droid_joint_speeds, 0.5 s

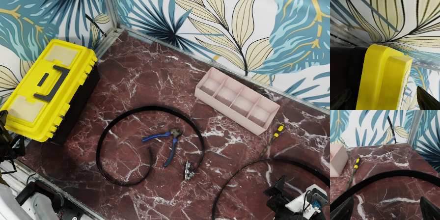R joints 4 85 22 44 18 3, 385 -326 103, 91 -23 -33, -23 -97 5, 93. L joints 85 30 24 -29 44 -65, 137 491 162, 74 51 -44, 36 26 90, 92. Camera 166 -20 748, 36 21 -91, 48 -88 -1

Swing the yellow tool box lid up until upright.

[0.00, 0.00, 0.00, 0.00, 0.00, 0.00, 0.00, -0.05, 0.45, 0.09, 0.37, -0.05, -0.04, 0.00]
